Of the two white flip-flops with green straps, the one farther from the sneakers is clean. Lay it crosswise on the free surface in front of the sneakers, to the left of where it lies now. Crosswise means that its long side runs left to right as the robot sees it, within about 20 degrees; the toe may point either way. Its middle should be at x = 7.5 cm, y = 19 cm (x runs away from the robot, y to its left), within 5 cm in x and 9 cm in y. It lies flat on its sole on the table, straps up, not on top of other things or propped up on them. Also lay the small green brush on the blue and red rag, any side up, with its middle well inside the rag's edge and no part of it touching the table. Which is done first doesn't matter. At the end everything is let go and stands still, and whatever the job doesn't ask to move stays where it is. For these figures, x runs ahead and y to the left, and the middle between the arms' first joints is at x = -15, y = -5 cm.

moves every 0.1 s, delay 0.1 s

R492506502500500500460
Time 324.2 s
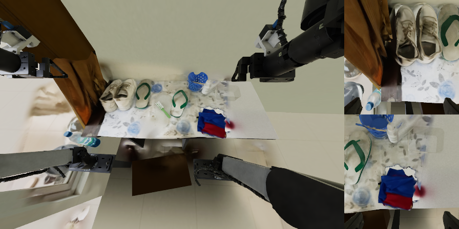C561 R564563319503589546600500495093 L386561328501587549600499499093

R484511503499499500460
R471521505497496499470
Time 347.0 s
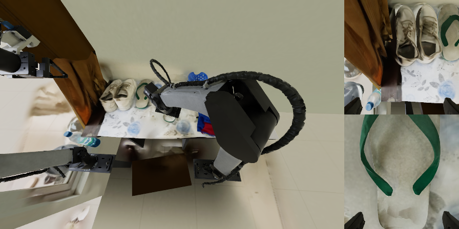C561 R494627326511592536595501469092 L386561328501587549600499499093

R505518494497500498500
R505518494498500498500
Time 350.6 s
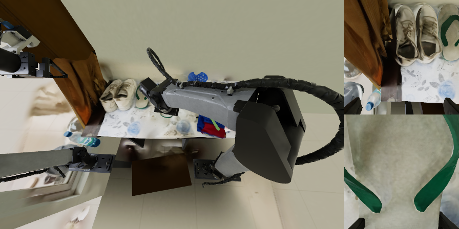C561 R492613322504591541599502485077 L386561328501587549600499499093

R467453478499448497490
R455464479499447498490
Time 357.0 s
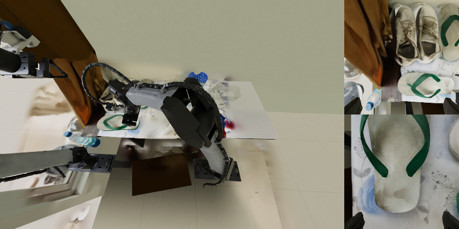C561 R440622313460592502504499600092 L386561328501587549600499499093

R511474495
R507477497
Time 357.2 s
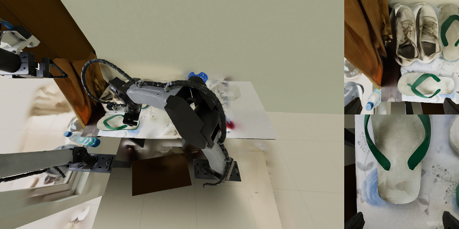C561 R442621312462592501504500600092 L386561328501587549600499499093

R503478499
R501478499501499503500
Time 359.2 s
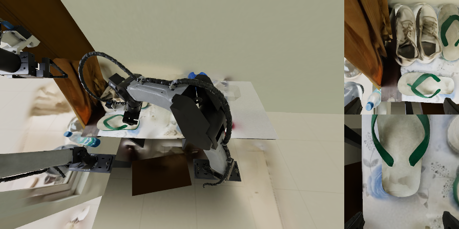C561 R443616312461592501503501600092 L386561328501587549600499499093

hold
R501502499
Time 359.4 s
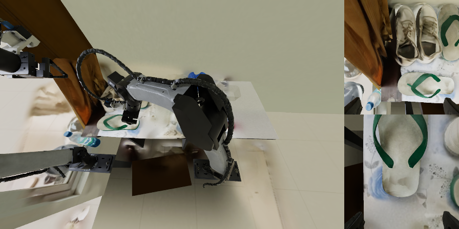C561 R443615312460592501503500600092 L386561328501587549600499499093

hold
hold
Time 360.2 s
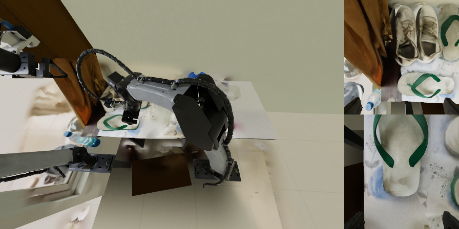C561 R443615311460592501503501600092 L386561328501587549600499499093

hold
hold
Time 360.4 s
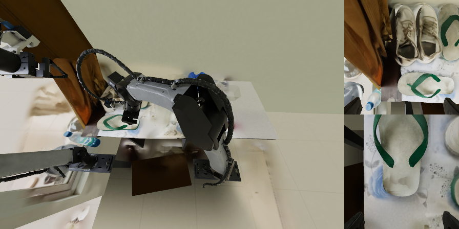C561 R443615311460592501503501600092 L386561328501587549600499499093

hold
hold
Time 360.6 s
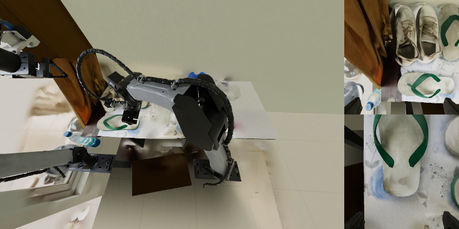C561 R443615311460592501503501600092 L386561328501587549600499499093

done
